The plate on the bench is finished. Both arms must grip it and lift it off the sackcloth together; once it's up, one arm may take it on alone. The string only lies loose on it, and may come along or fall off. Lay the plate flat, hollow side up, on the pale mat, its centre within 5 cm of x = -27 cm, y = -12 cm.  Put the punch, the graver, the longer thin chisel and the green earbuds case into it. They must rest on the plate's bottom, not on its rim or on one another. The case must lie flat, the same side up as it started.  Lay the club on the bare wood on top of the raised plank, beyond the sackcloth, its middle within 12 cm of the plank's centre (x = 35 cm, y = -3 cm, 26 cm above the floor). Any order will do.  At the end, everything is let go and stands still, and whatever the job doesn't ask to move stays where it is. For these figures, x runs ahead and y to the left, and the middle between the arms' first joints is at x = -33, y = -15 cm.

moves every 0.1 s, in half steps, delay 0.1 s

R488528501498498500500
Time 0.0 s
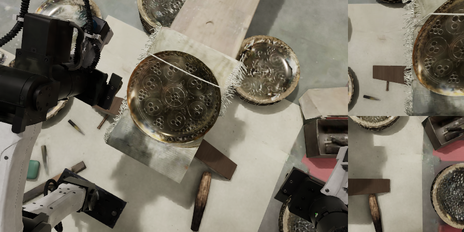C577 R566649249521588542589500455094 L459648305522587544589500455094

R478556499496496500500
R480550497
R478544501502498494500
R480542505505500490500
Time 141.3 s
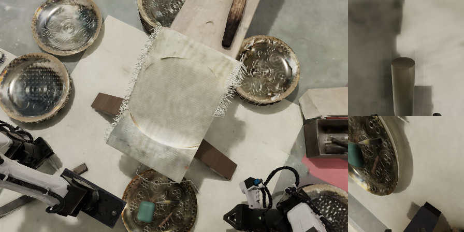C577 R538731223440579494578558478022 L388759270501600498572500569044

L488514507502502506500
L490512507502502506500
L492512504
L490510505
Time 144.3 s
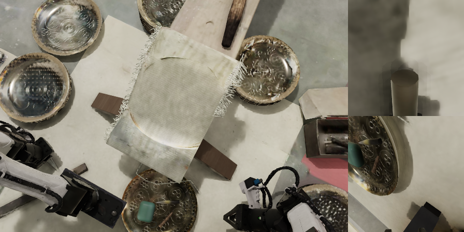C577 R538731223440579494578558478022 L387760270500600499572501569015

L512390503498540500490
L530406494492552496490
L545418489490558493490
L551420489488562493490
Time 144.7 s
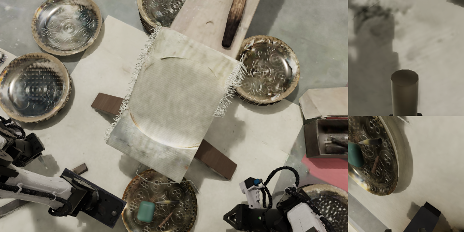C577 R538731223440579494578558478022 L385745273496600502582502557015

L553418489490564495490
L557418489490564495490
L561420486490564495490
L567422482488564495490
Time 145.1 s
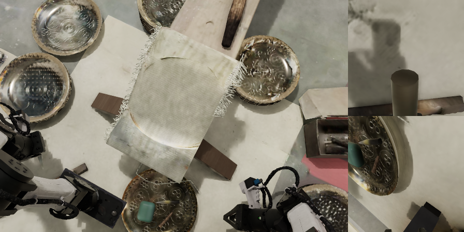C577 R538731223440579494578558478022 L391735274497600502595502532015

L569424480488564497490
L571424478488564497490
L573424476488562497490
L573426472488562497490
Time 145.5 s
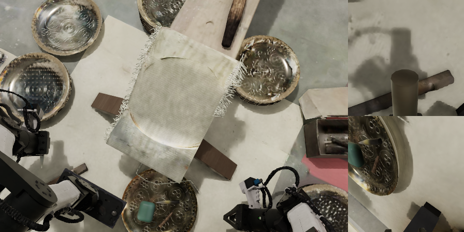C577 R538731223440579494578558478022 L399724275497600502600503502015

L573426472488560497490
L571424474488560499490
L571426472490560499490
L572428470490560499490
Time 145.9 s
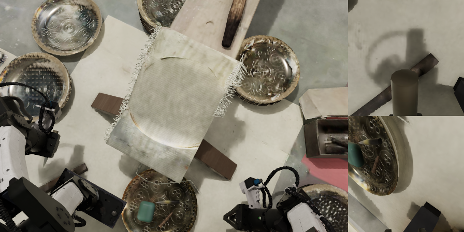C577 R538731223440579494578558478022 L409715275498600502596502473015

L572432464490560501490
L572434464490560501490
L572436462492558500490
L570440460492556500490
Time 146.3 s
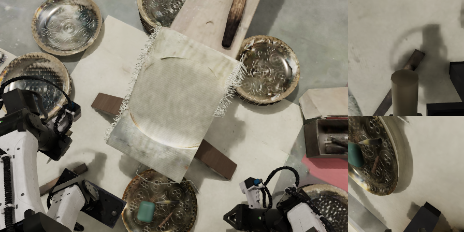C577 R538731223440579494578558478022 L420706275499600502583502445015

L570444456494556502490
L568448454494554502490
L567452452496554502490
L564456454496552502490
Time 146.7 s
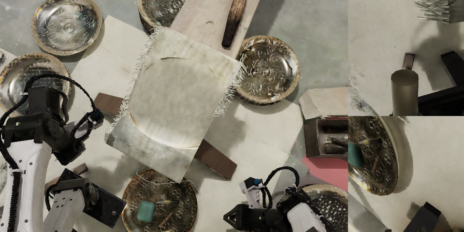C577 R538731223440579494578558478022 L432699273499600502562502422015

L563464452498550502490
L561468452500546504490
L559474453502544504490
L557478453504542504490
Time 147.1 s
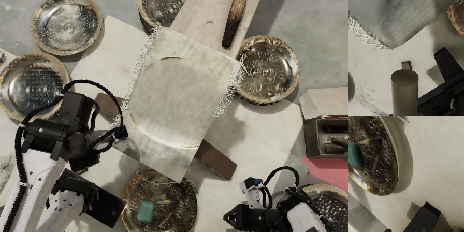C577 R538731223440579494578558478022 L444696269500600503533503406015

L555486451508540504490
L555492451510538503490
L553502449512534503490
L551512451514528501490
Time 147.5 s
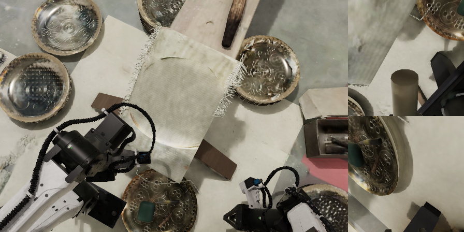C577 R538731223440579494578558478022 L457695262502600504502504400015

L538518462514518501490
L534534464514508501490
L534544466516504499490
L542552462518504499490
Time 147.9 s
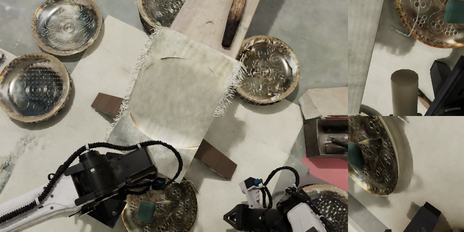C577 R538731223440579494578558478022 L466697253503600508484509402015

L535540476516500497490
L535544482518492493490
L537550482517490489490
L541560474519492489490
